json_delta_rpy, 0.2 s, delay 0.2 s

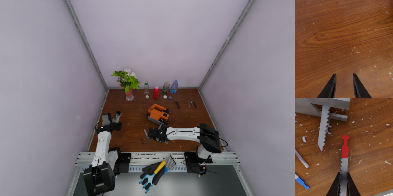R 149 -42 51, 32 -12 -94, -33 -94 1, 11. L 239 317 112, 55 -15 -82, -26 -97 0, 29. Camera -116 87 895, 63 -1 -78, -1 -100 1

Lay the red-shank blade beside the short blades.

{"right": {"position": {"x": 13.6, "y": -35.3, "z": 10.8}, "rotation": {"roll": 0.1, "pitch": -0.1, "yaw": 4.4}, "grip": 0.00}, "left": {"grip": 0.33}}
